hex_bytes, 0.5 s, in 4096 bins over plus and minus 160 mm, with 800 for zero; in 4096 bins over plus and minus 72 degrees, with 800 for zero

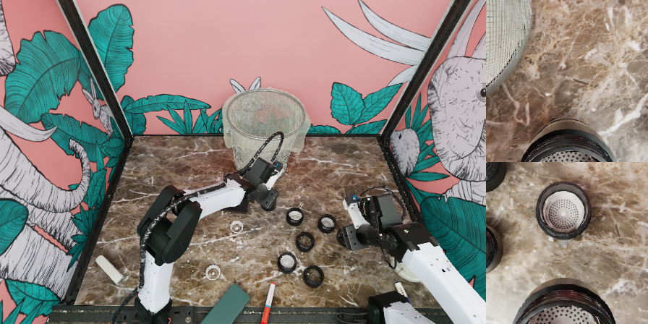R 320 764 357, -11 89 45, 97 0 24, 53. L 89 804 526, 39 80 46, 76 0 -65, 52. Camera 890, 0 77 64, 100 0 0

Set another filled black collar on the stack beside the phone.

800800800800800800DF27FF7F97F77FD7FC802DF6
